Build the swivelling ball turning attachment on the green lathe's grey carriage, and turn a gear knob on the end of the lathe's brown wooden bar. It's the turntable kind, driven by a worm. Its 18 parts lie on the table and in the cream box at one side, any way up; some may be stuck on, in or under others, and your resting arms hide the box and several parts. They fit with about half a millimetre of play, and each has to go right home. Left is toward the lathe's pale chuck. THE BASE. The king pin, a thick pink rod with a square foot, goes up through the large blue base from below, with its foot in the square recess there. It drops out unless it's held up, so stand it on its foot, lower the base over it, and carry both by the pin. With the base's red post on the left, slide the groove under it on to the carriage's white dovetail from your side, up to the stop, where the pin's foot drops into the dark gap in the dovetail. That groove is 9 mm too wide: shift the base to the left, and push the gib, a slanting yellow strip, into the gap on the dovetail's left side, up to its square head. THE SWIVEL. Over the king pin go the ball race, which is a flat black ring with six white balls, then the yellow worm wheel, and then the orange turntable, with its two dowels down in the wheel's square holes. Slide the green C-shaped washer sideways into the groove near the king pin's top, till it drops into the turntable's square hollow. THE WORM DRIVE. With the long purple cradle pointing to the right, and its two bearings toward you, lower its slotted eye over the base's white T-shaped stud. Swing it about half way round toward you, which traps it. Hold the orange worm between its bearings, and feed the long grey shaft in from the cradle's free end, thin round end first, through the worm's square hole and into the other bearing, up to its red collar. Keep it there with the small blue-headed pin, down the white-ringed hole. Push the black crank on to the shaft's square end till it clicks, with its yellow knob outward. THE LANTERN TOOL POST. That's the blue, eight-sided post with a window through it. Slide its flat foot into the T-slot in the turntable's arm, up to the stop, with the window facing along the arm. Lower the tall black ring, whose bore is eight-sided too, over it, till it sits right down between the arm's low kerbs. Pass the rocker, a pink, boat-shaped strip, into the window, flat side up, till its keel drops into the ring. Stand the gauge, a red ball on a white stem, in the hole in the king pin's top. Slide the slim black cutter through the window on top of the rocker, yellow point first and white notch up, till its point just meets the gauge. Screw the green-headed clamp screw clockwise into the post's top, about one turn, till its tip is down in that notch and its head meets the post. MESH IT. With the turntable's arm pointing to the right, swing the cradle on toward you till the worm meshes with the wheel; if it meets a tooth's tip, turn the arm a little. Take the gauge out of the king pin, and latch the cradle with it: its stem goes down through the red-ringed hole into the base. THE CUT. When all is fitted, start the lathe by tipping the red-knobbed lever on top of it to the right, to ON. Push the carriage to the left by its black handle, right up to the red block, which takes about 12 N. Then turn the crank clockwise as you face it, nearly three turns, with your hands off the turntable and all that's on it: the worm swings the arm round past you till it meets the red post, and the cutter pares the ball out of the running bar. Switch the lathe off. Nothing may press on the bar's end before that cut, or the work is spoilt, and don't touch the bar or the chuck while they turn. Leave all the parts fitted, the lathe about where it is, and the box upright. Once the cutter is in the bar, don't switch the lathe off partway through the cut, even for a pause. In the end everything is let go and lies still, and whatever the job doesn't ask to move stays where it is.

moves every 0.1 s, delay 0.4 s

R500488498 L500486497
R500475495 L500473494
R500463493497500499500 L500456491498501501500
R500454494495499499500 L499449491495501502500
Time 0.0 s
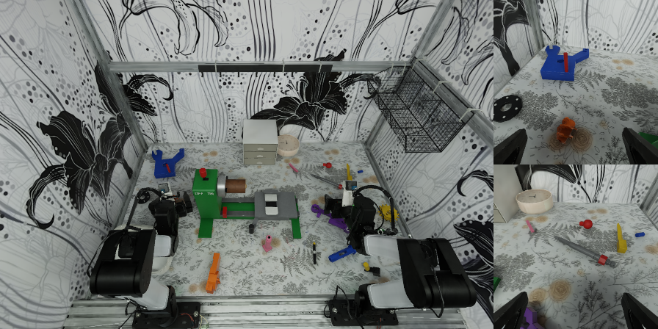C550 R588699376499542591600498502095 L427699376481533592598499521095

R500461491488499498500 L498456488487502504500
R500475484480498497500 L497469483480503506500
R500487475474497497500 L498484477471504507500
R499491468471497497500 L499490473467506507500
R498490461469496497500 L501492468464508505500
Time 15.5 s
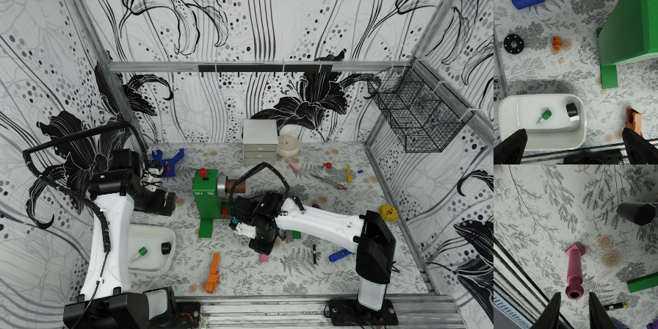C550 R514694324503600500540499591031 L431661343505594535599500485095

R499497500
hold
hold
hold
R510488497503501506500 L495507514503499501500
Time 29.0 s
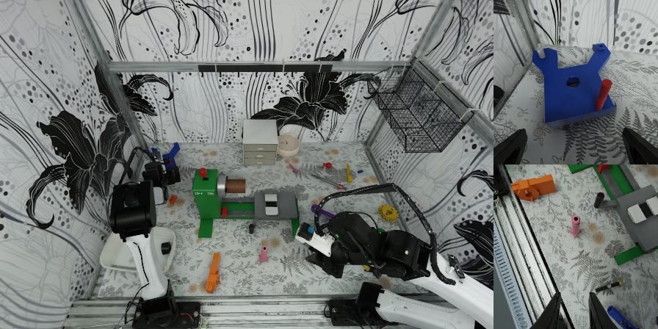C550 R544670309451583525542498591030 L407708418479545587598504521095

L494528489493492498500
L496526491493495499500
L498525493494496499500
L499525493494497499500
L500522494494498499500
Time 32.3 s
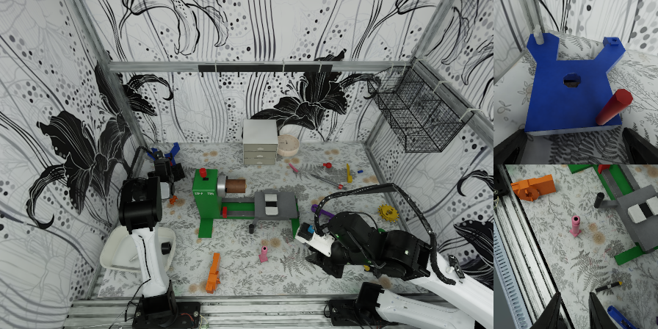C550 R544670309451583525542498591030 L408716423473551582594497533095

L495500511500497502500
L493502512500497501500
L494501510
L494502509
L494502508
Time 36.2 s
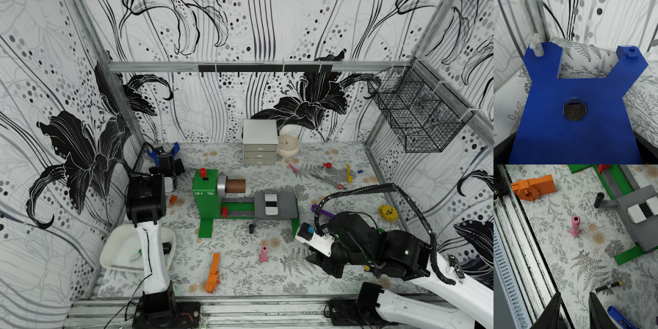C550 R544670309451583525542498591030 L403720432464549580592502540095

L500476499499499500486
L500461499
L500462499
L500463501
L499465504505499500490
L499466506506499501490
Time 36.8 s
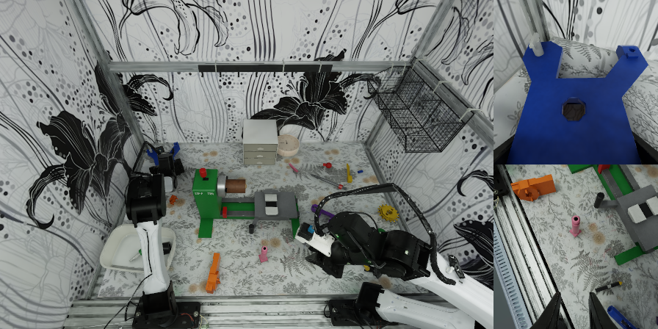C550 R544670309451583525542498591030 L403720432464549579592502540090

L500466506506499501490
L500466506506499501490
L499467507507499501490
L498469509508499501490
L498470510509500501490
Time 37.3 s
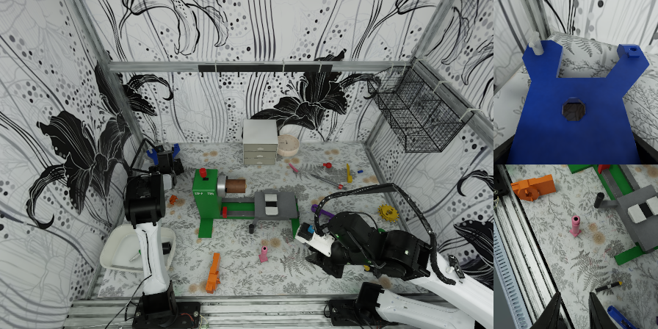C550 R544670309451583525542498591030 L404718430465555576592504539090

L498471512510500502490
L498473512510500502490
L498477511509500502490
L498483509507500502490
L498489506505500501490
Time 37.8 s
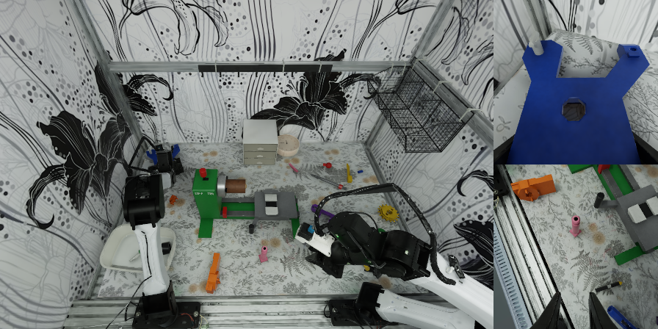C550 R544670309451583525542498591030 L404717429465557574592504540090

L499494503
L499498501
hold
hold
hold
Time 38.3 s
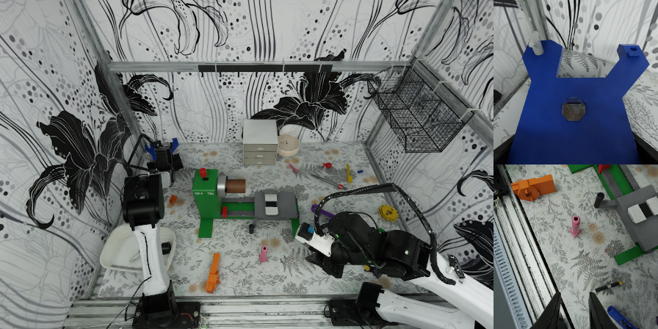C550 R544670309451583525542498591030 L404711432465551579592502540090

hold
L506485496498504502490
L513469493496508503490
L523447484493514505490
L530435476491519506490
L537437465489523507490
L543450458485525507490
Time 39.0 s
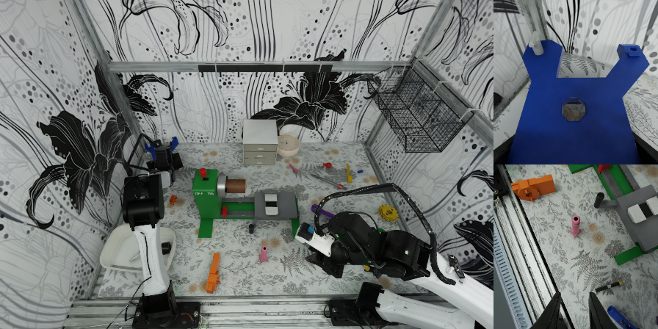C550 R544670309451583525542498591030 L404710432465550579592502540090

L546468450482526507490
L547482445479526507490
L549489440479526506490
L550490438479526505490
L551489436481526504490
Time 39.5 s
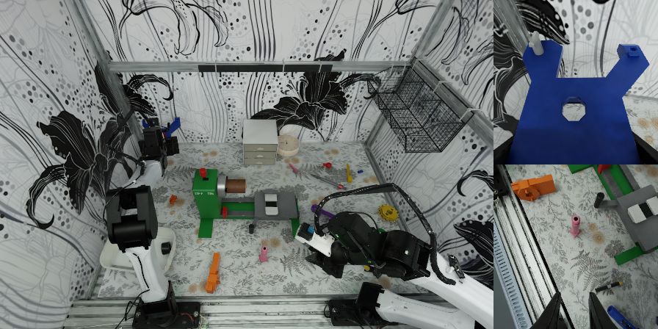C550 R544670309451583525542498591030 L412670424476544587597511521090

L552489436482526504490
L553487436483525503490
L554483436484525502490
L554481435485524500490
L554482433484523499490
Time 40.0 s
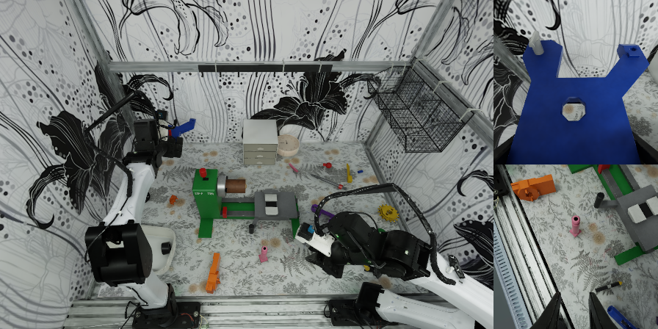C550 R544670309451583525542498591030 L428650403496551586597522492090

L555488432483523498490
L556493432481523498490
L563508435481525497490
L568521438481526496490
L573544450482528495490
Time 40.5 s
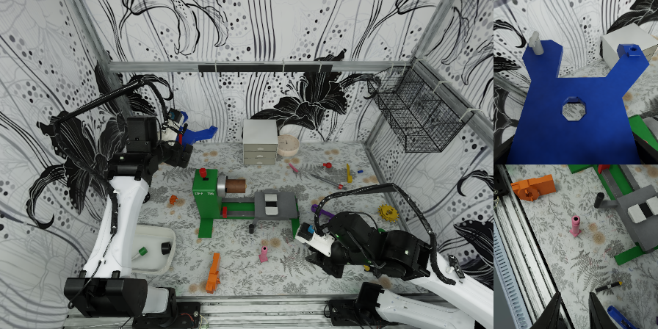C550 R544670309451583525542498591030 L445633381514555582591525468090

L575559463484527494490
L571576476486524494490
L570579486490522493490
L564576487494520491490
L560569484498519489490
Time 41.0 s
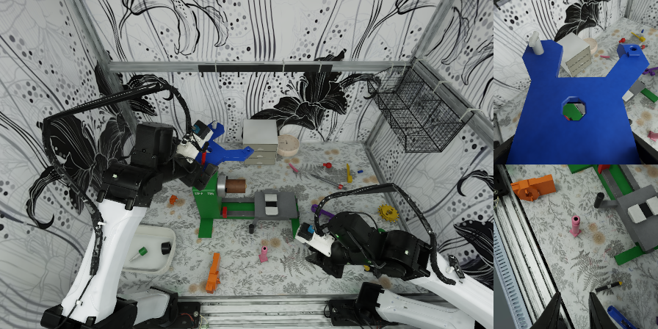C550 R544670309451583525542498591030 L472625355543559569575520437090

L554565476499518488490
L550563470500518488490
L543563462499518488490
L536563457499518488490
L527557456498516489490
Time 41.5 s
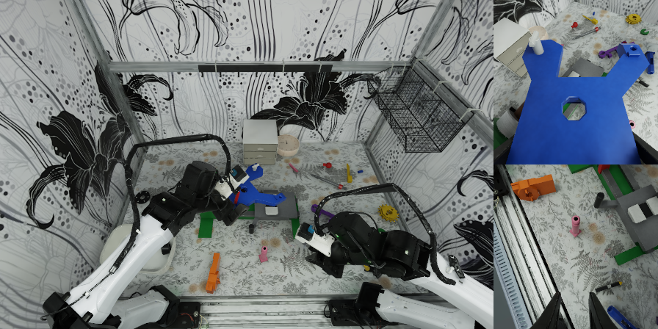C550 R544670309451583525542498591030 L493656344561563548555510417090

L520550457498515490490
L515540469498512491490
L511535477498509492490
L509524487498506495490
L507517490497505497490
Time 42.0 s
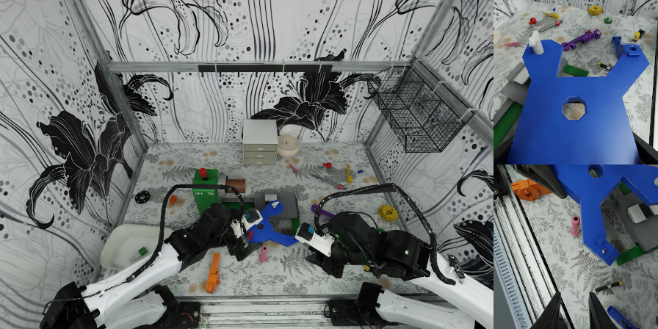C550 R544670309451583525542498591030 L505682328575556534538505408090

L506513492496504499490
L504516492495504501490
L502521491493504503490
L501523490493504504490
L499522490493503504490
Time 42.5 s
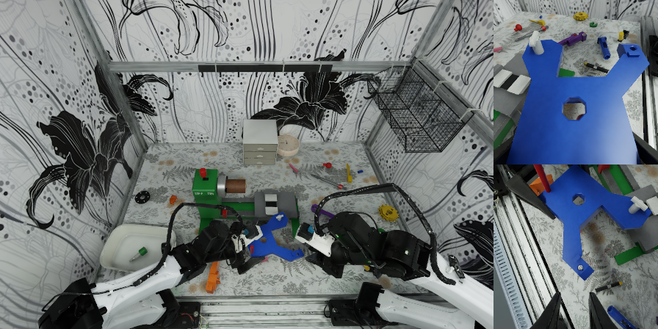C550 R544670309451583525542498591030 L507689323582548531533506406090

L499515492495502503490
L500506496497501501490
hold
hold
hold
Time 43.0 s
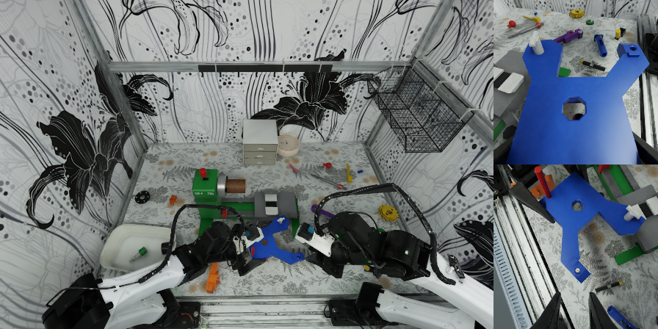C550 R544670309451583525542498591030 L508691322582549528531503405090

hold
L500503501
L500506501
L500506501
L500507501
L501507502501501499490
L501505502
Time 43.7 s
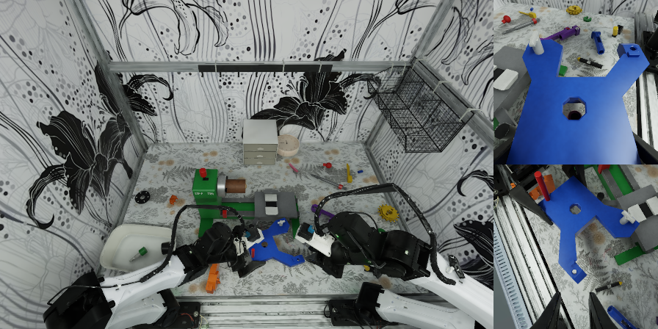C550 R544670309451583525542498591030 L508693321582551526530501405090

L501502502
L501498501
L500497502
hold
hold
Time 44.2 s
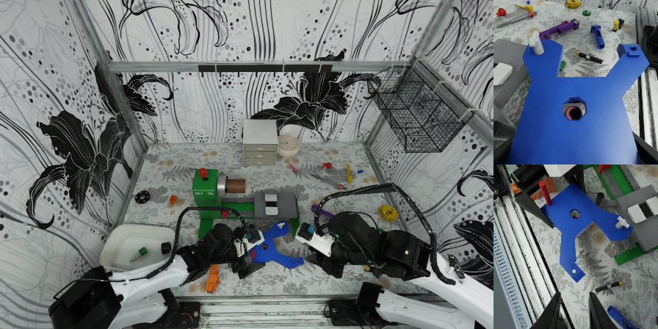C550 R544670309451583525542498591030 L508697321582552525529499404090

hold
hold
hold
hold
L499500501
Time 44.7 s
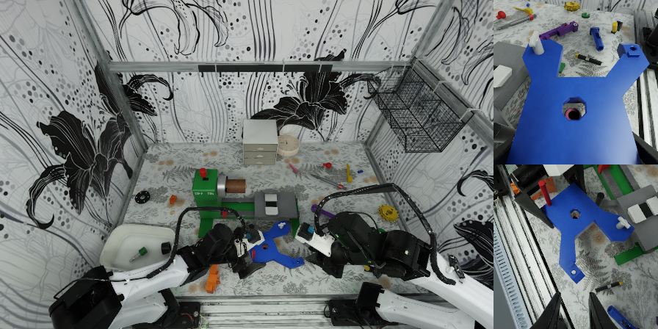C550 R544670309451583525542498591030 L508696321583551524529500404090

hold
hold
hold
hold
L501499499
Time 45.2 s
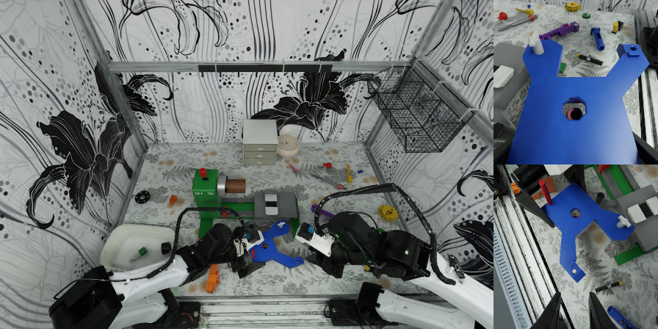C550 R544670309451583525542498591030 L508696321583550525529501404090

L502499499
L502499499
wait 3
L501502500
L501505500
L501508500
L500512500
L499513500
L500512501
L500511502
L500511502
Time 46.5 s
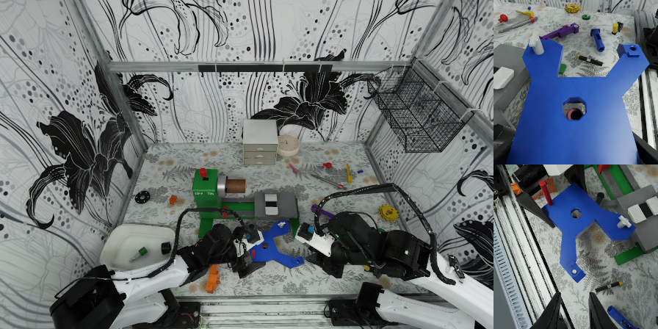C550 R544670309451583525542498591030 L508697321583549525528501404090

L500511501
L500510501501498500490
L500510501
L499511502
L499511503
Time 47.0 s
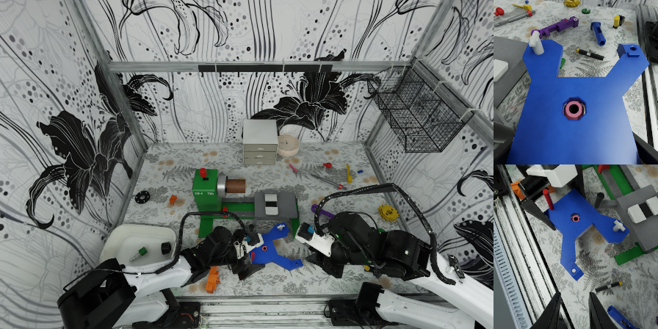C550 R544670309451583525542498591030 L508701321583550525528501404090

L499512502
L499511503
L499511503
L498512502
L498512502
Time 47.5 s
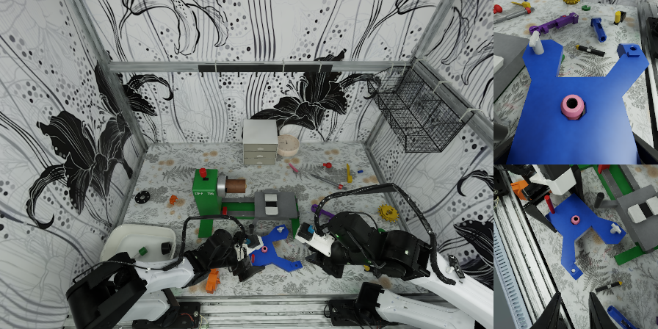C550 R544670309451583525542498591030 L508705321583550525528501404090

L498510502
L498510502
L498511502
L498511502
L498512502
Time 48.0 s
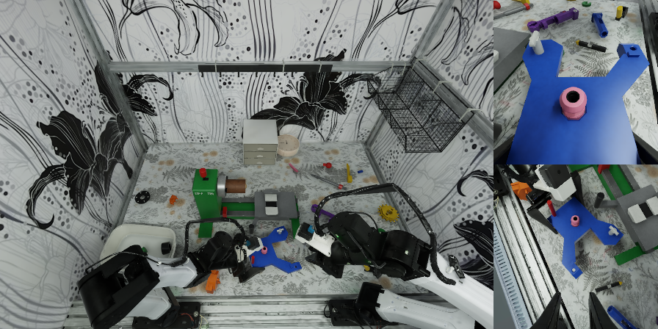C550 R544670309451583525542498591030 L508708321583550525528502404090

L498511502
L497511502
L497510502
L498510502
L498510501
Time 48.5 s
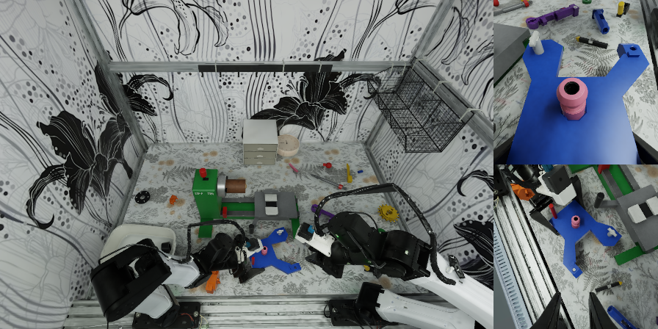C550 R544670309451583525542498591030 L509711321583550525528502404090

L498511502
L497510502
L498510502
L497510502
L497510502
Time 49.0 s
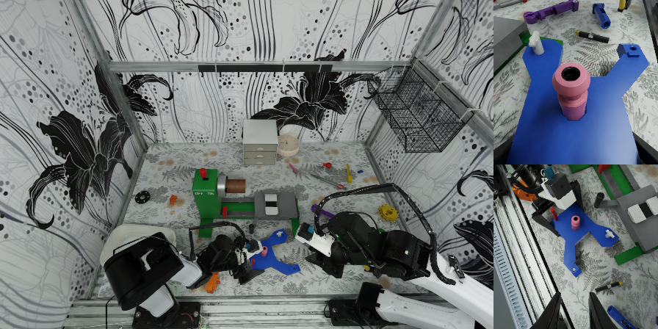C550 R544670309451583525542498591030 L508715321583550525528502404090

L497511502
L497510502
L497511502
L497507502
L497506502
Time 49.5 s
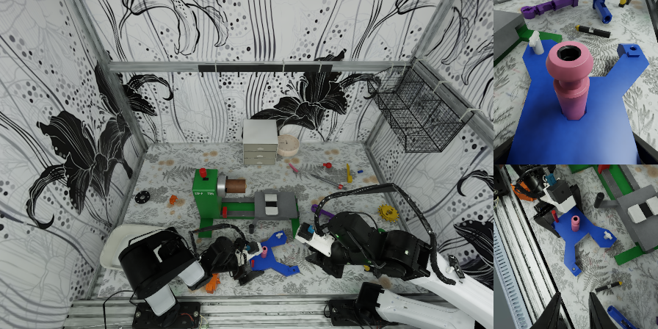C550 R544670309451583525542498591030 L508718321583550525528502404090

L496506501499498502490
L496506501499498502490
L496506501499498502490
L495506501499498502490
L495506501499498502490
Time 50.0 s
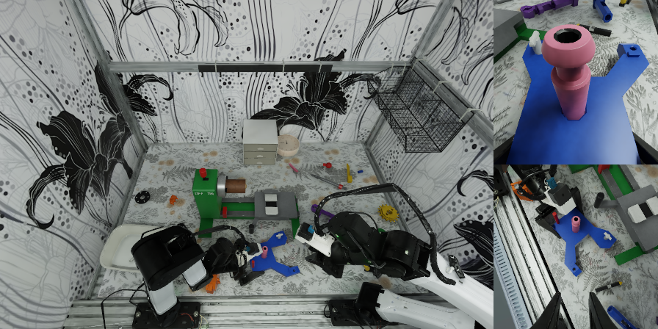C550 R544670309451583525542498591030 L509719321584548525528502404090

L496506501499498502490
L497506500
L497506499
L496506500499499502490
L496506500499499503490
L496506500499499503490
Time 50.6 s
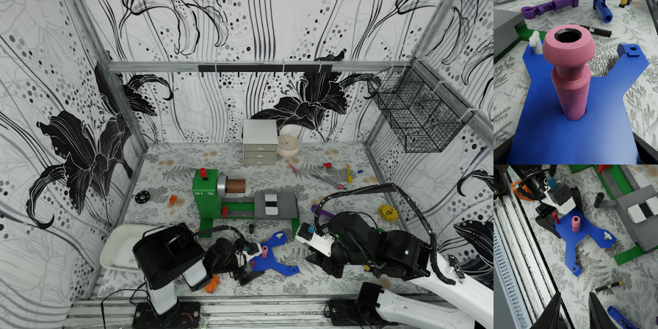C550 R544670309451583525542498591030 L509719321584548525528502404090

L497506499498499503490
L497506499498499503490
L497506499499499503490
L496506500499499503490
L500500500500500500490
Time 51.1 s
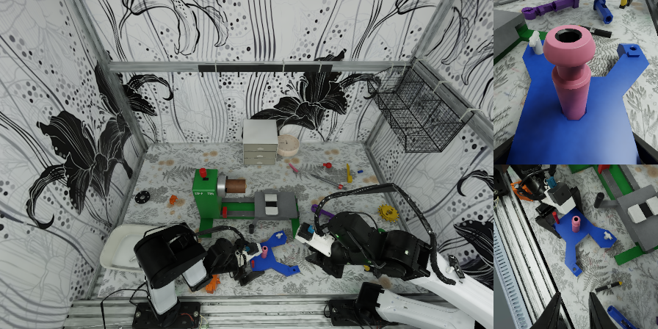C550 R544670309451583525542498591030 L509719321584547526528502404090

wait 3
L500500500500500500514
L500500500500500500506
L500500500500500500505
L501500498
L501500498
hold
L501488498
L501477498
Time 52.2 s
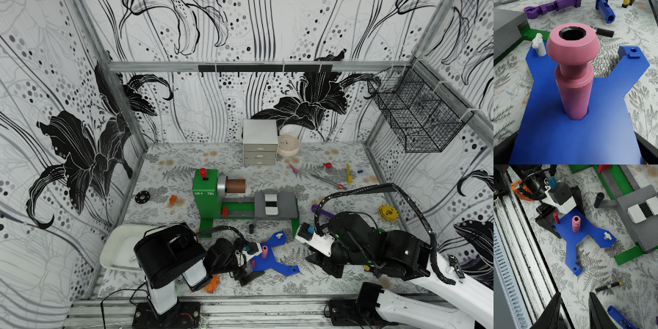C550 R544670309451583525542498591030 L509719322584548527529502404095

L502466499
L503462499
L502467498
L501470497498502502500
L500471496497502503500
L500470496497502503500
L501479496498503502500
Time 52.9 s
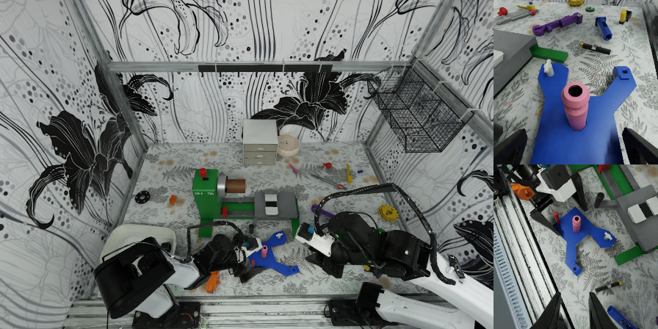C550 R544670309451583525542498591030 L509708322585545529530504405095

L501489496498503501500
L501498496498503501500
L503496496499503499500
L505491498500503497500
L506489498501503497500
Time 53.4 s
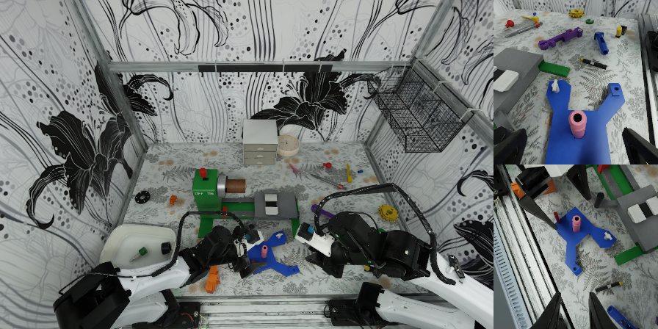C550 R544670309451583525542498591030 L509697322584546529531504405095

L506489499501503497500
L505490500502502497500
L504492500502502497500
L502495500
L502495500
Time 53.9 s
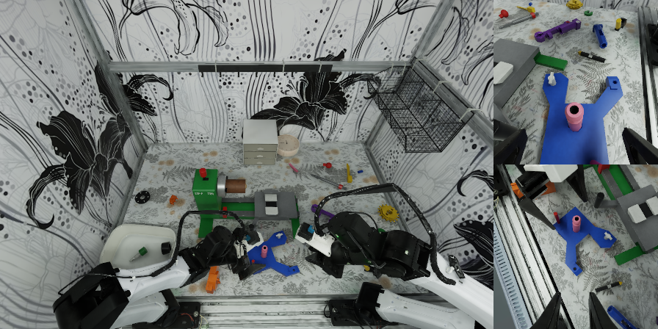C550 R544670309451583525542498591030 L508699321582550526530501404095

L501496501
L501497501
hold
hold
hold
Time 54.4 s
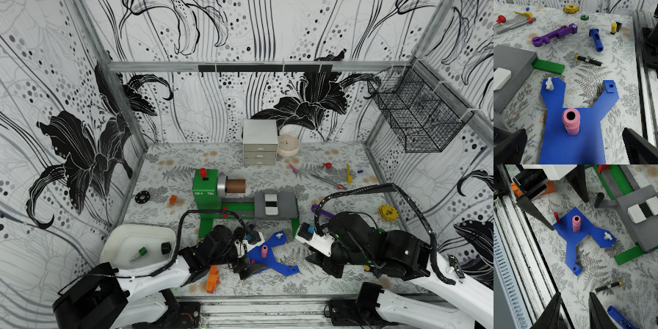C550 R544670309451583525542498591030 L509697321584548525527502404095

L499502500
L499502500
L499502500
L499502500
L499502500
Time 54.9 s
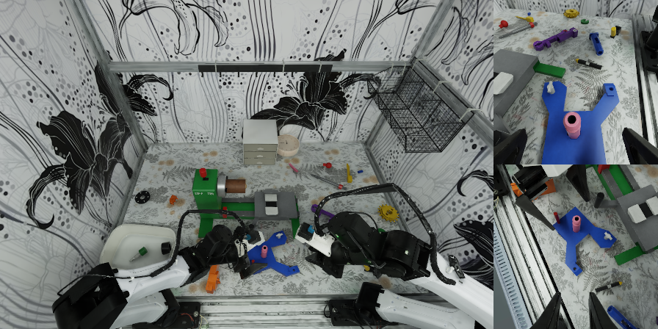C550 R544670309451583525542498591030 L510696321585547525527502404095

L499502500
L499502500
L499502500
L499502500
R489510509500491497500 L485496508500497501500
R478521517501482493500 L471491515500495501500
R463538528500468491509 L450487521500493500500
R453548533500456492509 L439490518499494499500
R451548532500452499506 L435504511497495498500
R451542527501450505500 L438519502495498496500
R455525520503456512500 L451527492495501495500
R460517516503463515500 L464524487497504492500
R473507508502475513500 L486511485499507493500
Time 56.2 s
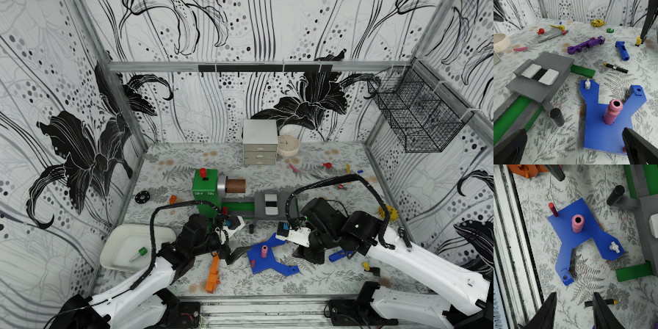C550 R537682317459591512524498597038 L496689332582542539540507409095

R484500502501484509500 L500503486501509494500
R490494499500491507500 L507498489501508496500
R493493498499494505500 L506500491500506497500
R495495497498497504500 L504502492498504498500
R496496497497498503500 L504502493498504498500
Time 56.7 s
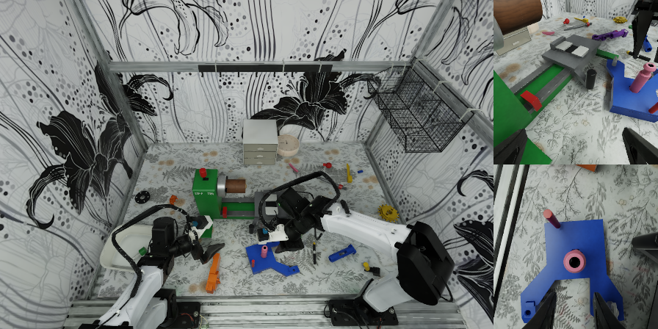C550 R523699327457590489476500597039 L473695335579538548552502414095

R498498498497499502500 L503502495498503499500
R499499499 L502503496
R501501498 L500503498
R501501498 L500503498
R502501498 L500503499
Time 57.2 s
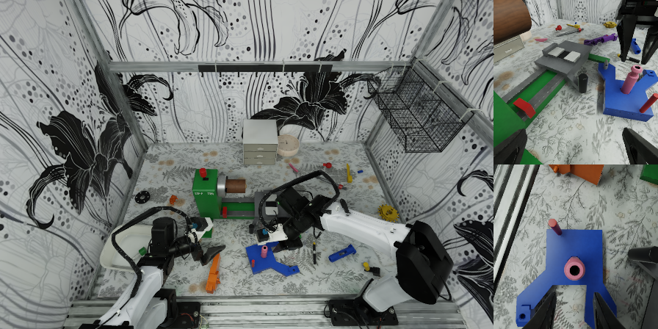C550 R521698327454588488470497595039 L474694334582535545547503412095

R501501499
hold
hold
hold
hold
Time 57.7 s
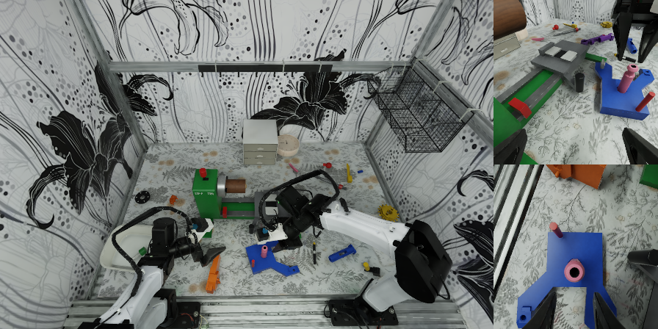C550 R521697327453587486470499595039 L474695333583535543546501411095

hold
R494511498
R489520497
R489521497
R490523495
R491521497
R490520498
R492520498
R494516498
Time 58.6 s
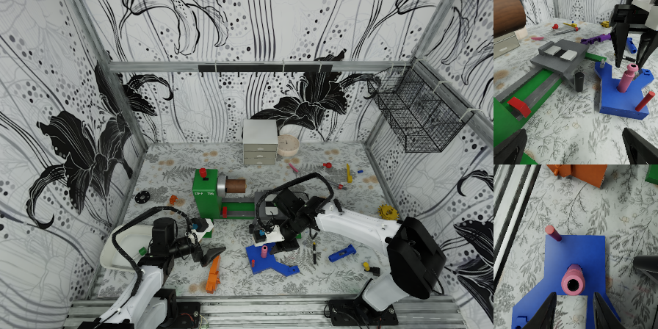C550 R519701327453587485470500595039 L474695333583535543546501411095

R496514499
R496513499
R497514498
R497515497
R498516497
